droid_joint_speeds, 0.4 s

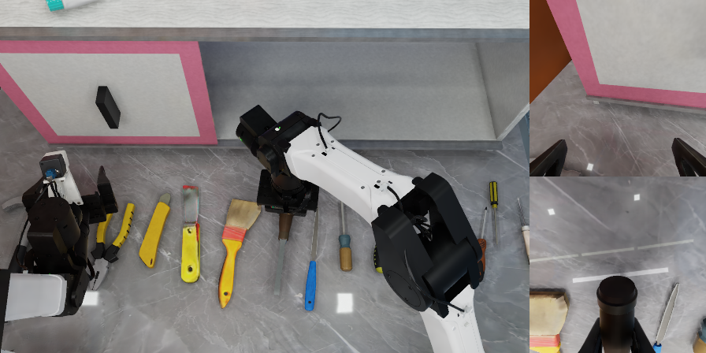R joints 39 126 100 -65 0 46, 319 -43 34, -4 -2 -100, -13 -99 3, 25. L joints -1 90 15 58 -13 -2, 361 339 84, 92 22 -34, 20 -98 -8, 96. Camera -1 -9 879, 42 1 -91, 0 -100 -1

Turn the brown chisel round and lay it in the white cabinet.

[0.08, -0.11, -0.16, 0.06, -0.01, 0.08, 0.92, 0.00, 0.00, 0.00, 0.00, 0.00, 0.00, 0.00]
